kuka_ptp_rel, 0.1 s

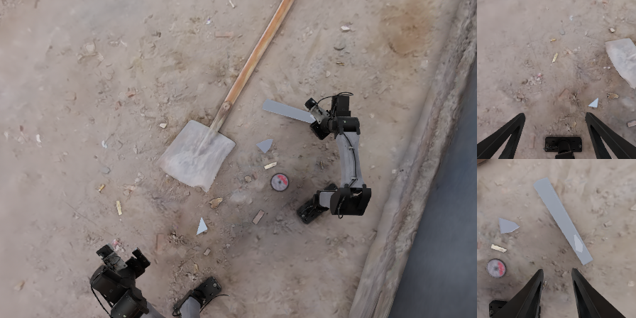R joints -38 84 72 -63 -14 -41, 265 -468 151, 33 5 -94, 8 -100 -3, 44. L joints 12 76 99 -83 7 10, 279 358 308, 48 -1 -87, 1 -100 1, 92. Camera 202 -43 1484, 10 -8 -99, -60 -80 0

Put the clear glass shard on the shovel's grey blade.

R: PTP_REL {A1 -1.44, A2 3.45, A3 -0.36, A4 2.36, A5 -0.12, A6 -2.75}
R: GRIP(44.2)
